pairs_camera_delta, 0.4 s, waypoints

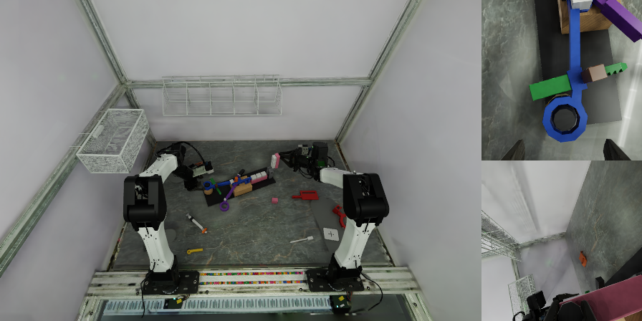R 199 -24 948, -78 -27 57, 14 81 56, 17. L -186 106 925, 47 45 76, 27 74 -61, 66. Camera 871, 1 -64 -77

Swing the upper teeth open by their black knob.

R: position x=+12 y=+3 z=+6 rotation rx=-3.0 ry=-5.4 rz=+4.6 grip=-13 | L: position x=+0 y=+1 z=+1 rotation rx=+0.1 ry=+0.1 rz=-0.1 grip=-1
